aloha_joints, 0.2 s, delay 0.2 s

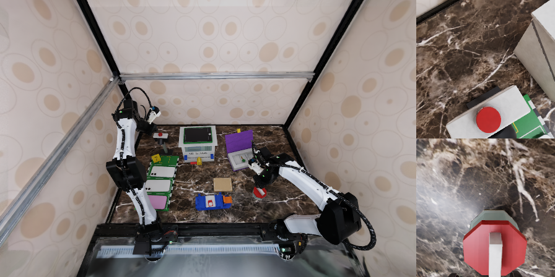R joints 23 76 57 -67 -1 -5, 206 -215 115, 5 6 -100, 46 -89 -3, 36. L joints 14 116 124 -73 24 41, 467 349 254, 48 -31 -82, -54 -84 0, 0. Camera -130 60 887, 64 -1 -76, -1 -100 0
[0.249, 2.023, 2.170, -1.280, 0.418, 0.715, 0.00, 0.394, 1.334, 1.000, -1.171, -0.025, -0.080, 0.39]

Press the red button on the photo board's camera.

[0.249, 2.023, 2.170, -1.280, 0.418, 0.715, 0.00, 0.371, 1.313, 0.978, -1.237, 0.004, -0.099, 0.38]
